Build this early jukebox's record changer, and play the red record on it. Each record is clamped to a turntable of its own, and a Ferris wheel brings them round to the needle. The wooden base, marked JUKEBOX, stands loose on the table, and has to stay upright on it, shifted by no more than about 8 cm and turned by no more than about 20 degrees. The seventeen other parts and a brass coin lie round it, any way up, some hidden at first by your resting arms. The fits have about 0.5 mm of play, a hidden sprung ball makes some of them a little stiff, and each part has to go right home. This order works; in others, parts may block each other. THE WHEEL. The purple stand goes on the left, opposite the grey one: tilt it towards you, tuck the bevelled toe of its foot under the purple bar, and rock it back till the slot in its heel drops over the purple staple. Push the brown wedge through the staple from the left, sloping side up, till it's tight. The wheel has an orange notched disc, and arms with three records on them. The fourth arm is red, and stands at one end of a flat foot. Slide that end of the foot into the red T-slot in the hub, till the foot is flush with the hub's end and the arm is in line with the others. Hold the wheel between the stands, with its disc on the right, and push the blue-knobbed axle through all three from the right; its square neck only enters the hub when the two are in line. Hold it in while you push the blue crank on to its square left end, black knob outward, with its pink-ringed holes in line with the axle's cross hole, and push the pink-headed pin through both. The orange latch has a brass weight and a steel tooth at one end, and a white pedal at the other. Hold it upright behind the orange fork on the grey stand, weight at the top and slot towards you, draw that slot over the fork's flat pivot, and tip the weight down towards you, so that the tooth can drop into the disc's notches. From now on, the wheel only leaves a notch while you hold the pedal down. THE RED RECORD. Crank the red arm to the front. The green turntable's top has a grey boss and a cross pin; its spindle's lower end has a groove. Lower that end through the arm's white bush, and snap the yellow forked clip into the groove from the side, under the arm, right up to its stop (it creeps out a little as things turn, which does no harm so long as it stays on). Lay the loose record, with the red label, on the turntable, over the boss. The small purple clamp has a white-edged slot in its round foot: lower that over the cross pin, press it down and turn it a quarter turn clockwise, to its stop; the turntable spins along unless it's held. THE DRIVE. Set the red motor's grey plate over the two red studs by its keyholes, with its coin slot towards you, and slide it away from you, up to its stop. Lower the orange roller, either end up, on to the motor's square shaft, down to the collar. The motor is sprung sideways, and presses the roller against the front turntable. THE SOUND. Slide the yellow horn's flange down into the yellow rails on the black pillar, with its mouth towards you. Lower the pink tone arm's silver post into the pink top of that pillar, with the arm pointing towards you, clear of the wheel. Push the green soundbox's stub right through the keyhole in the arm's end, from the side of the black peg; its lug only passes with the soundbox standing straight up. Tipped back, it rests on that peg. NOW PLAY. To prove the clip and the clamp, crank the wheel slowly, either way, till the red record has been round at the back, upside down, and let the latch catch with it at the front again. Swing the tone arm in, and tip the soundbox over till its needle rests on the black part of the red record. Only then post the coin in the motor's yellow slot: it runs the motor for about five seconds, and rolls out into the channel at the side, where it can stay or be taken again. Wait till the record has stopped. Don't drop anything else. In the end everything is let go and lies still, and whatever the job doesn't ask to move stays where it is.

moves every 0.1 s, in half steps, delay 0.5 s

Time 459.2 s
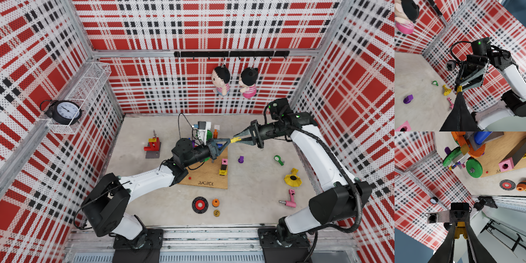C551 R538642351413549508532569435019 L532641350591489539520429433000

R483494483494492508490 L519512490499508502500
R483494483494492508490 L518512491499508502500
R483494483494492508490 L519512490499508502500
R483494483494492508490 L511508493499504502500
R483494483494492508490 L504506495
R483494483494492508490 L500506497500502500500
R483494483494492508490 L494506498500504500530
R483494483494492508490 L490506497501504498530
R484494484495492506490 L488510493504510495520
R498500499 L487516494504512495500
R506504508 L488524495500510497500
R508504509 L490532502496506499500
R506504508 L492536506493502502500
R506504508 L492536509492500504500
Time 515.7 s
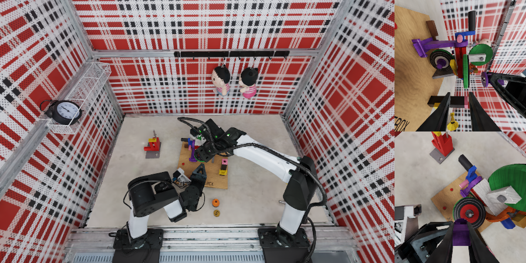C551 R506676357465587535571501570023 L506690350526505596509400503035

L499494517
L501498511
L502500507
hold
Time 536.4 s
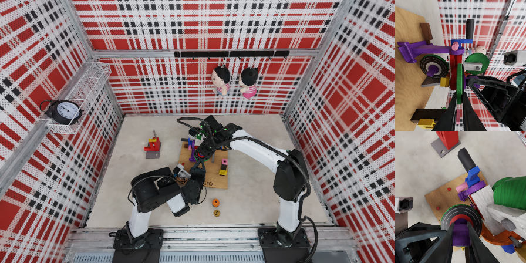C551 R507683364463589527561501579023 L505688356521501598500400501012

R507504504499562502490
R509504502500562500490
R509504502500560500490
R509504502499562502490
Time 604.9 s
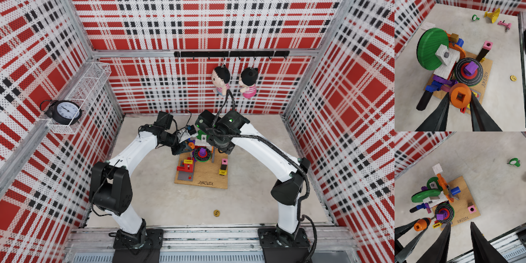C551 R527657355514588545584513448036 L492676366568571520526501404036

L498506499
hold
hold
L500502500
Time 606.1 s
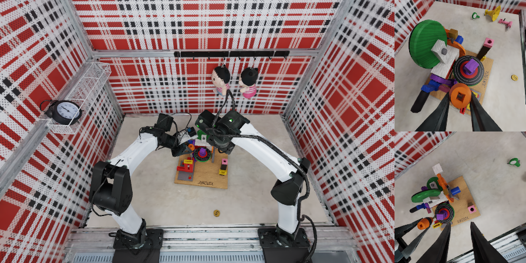C551 R527657355514588545584513448036 L492679366568571519526501404036

L498508499
L498506499
L498504499
L498504499
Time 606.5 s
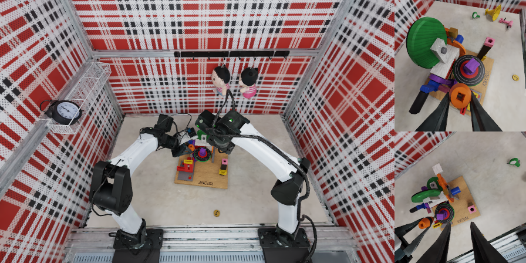C551 R527657355514588545584513448036 L492680366568571520526502404036

hold
hold
hold
L498506499498500499508
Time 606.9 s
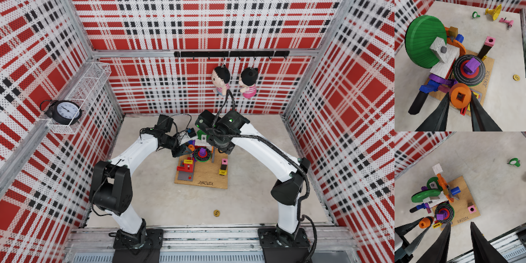C551 R527657355514588545584513448036 L492681366568571520526502403036

L498508499
L500510497
L500510497
L500512497
L498512499
L500508497
L500504497
hold
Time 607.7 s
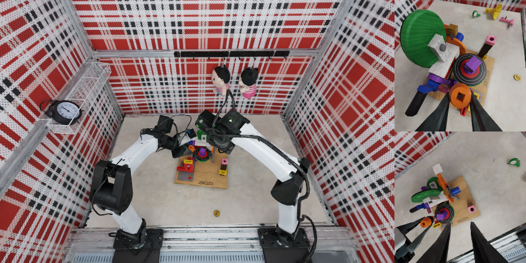C551 R527657355514588545584513448036 L492682366568571519526501403036

hold
hold
L498504499
L498508499
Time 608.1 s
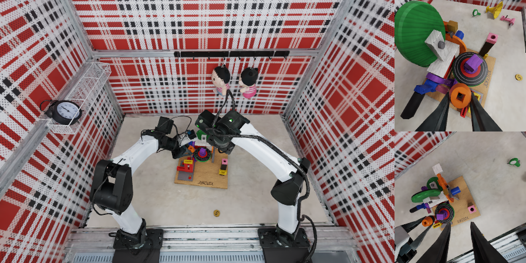C551 R527657355514588545584513448036 L492683366568571520526502403036

L496514499
L496518499
L496516499
L496516499
L496518499
L496522499
L497526500
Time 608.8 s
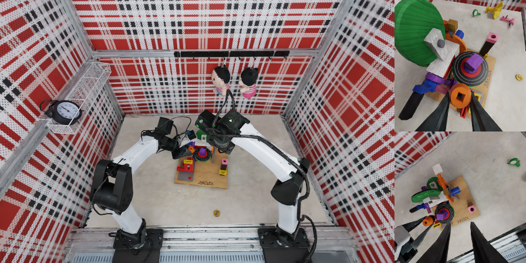C551 R527657355514588545584513448036 L492684366568570519526501403036

L497522500
L498518499
L498514499
L498510499
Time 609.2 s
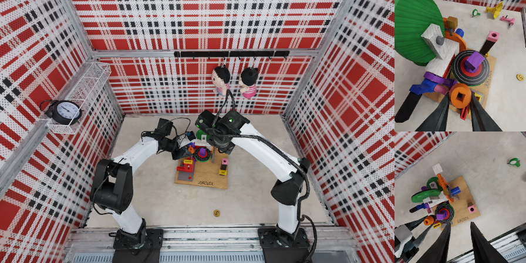C551 R527657355514588545584513448036 L492686366569570519526501403036

L498508499
L498508499
L498508499
L498508499
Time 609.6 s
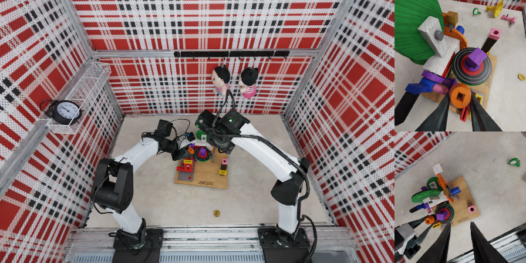C551 R527657355514588545584513448036 L492688366569569519526501403036

L498506499
L497506500
L497504500
L497504500
L497504500
L496504502
L496504502
L497504500
L497504500
L497504500
L497504500
L497504500
L496504502
L497504500
L497504500
L497504500
L497504500
L497502500499498502516
L497502500499500502516
L501500498498500499510
L507496495
L507492495
L505492497
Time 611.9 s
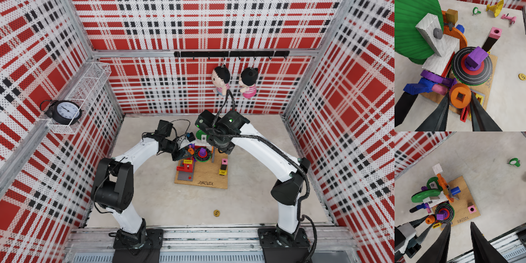C551 R527657355514588545584513448036 L491688366569570519526501404039

L505492497
L507492495
L505492497
L504494498
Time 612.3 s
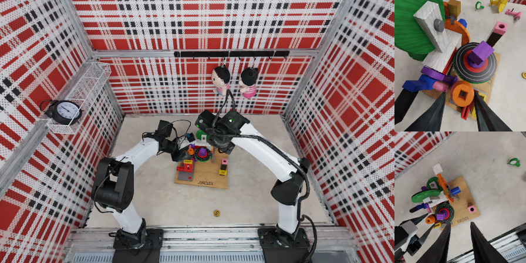C551 R527657355514588545584513448036 L490690366566572520527501404051

L501496498
hold
hold
hold
R517506498498492496487 L481476495
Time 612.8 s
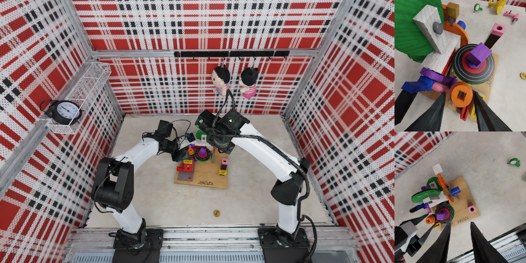C551 R527657355514588545584513448036 L491689366568571519527501404051

R534514497498488490487 L461456488
R532508495498488493493 L462454489
R548498493501480493500 L474456497
R562496491502472491500 L493468499507504501500
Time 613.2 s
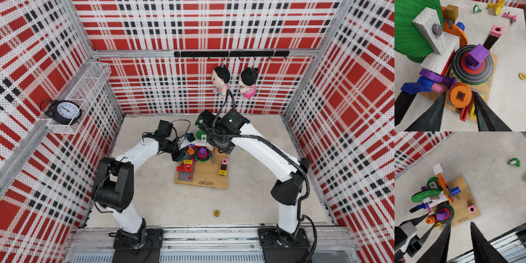C551 R527657355514588545584513448036 L491689366568570519526500404051

R561500488500472490500 L500480500506504499500
R563502493500468490500 L499480502506502499500
R561510496500464487500 L499480504506502499500
R555512493500466487500 L499480504506502499500
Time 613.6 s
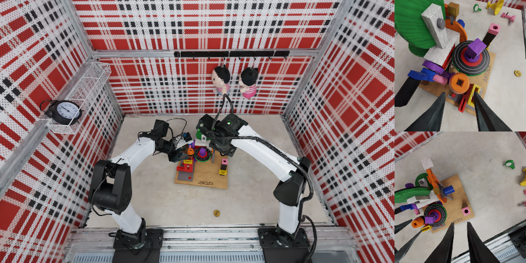C551 R531663354518589541587505451024 L487687364568571518528498404051

R558510493500464487500 L499482507506500499500
R559510494500462487500 L497490503
R556510495500466487500
R559510494500464487500
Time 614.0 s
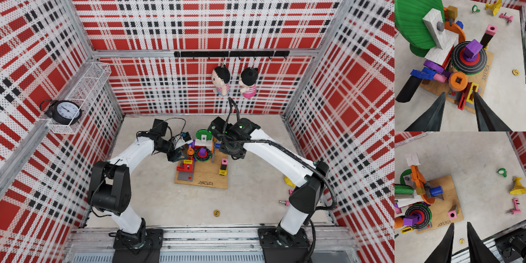C551 R542666352520589540592496462024 L486686364568571517527498404051

R561514496500460484500
R555514496500464487500
R557514497500464484500
R557516497500460484500
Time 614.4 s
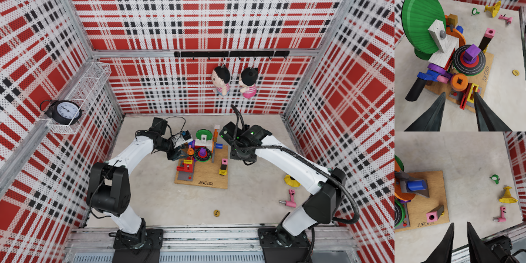C551 R554671349523589539596486476024 L487683364569570519526500403051

R552516496500464487500
R558514496500462484500
R558514499500460484500
R550514499501464486500
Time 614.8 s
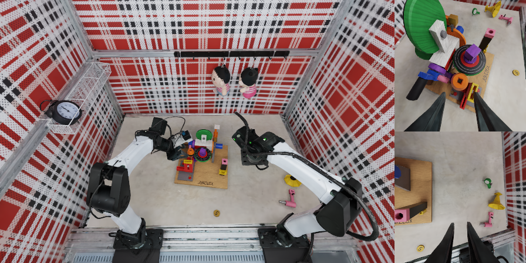C551 R565675347525589539597476492024 L486683364568570519526501403051

R552516499500462484500
R554518500500458484500
R551516501501462486500
R554516500501460483500
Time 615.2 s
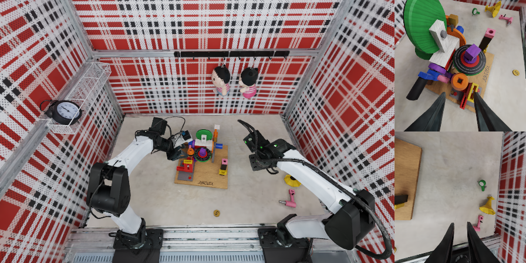C551 R576680344527588539594467507024 L486683364568570519526501403051

R554518503501456483500
R550516505501460486500
R553516505501458483500
R552516509502454481500
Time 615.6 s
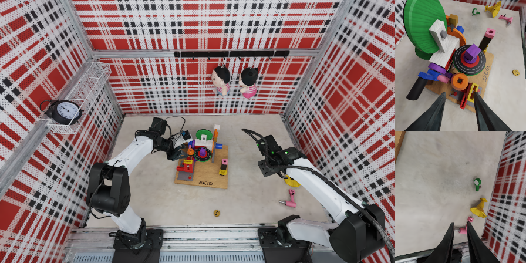C551 R587685342530587539589460522024 L486683364568570519526501403051

R548514508504458483500
R549514509502456481500
R548512514504456483500
R548512514504458483500
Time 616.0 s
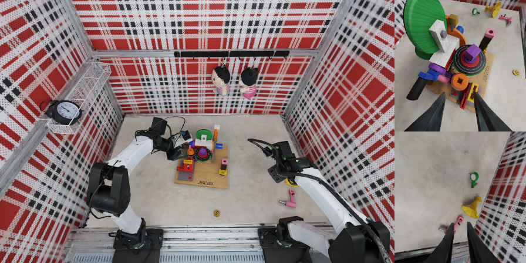C551 R598690339532586539581454537024 L486683364568570519526501403051

R527502517506464487500
R519498521507466488500
R518496520509470489500
R523500513509476489500
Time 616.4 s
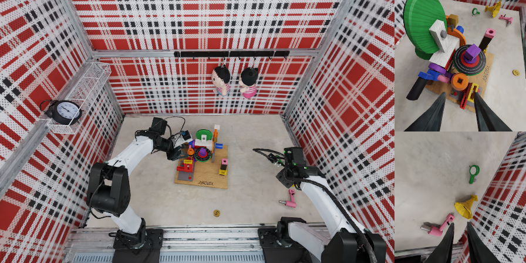C551 R609694337533585540570449550024 L486683364568570519526501403051

R520498511509478492500
R514494514511480493500
R513492516511482493500
R510492516511482493500
